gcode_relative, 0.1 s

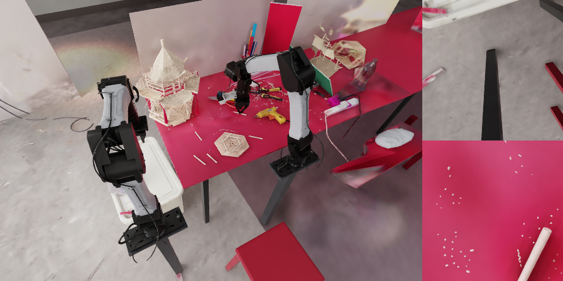R 345 -245 52, -1 0 -100, 87 -50 -1, 30. L 269 253 176, -1 0 -100, -22 -97 0, 32. Camera -323 254 836, 56 -28 -78, -46 -89 0

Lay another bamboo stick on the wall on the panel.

T1 G91 G1 X1.0 Y-1.0 Z-4.7 A-0.2 B0.1 C-2.2 S30.2
T2 G91 G1 X0.0 Y0.0 Z0.0 A0.0 B0.0 C0.0 S33.3
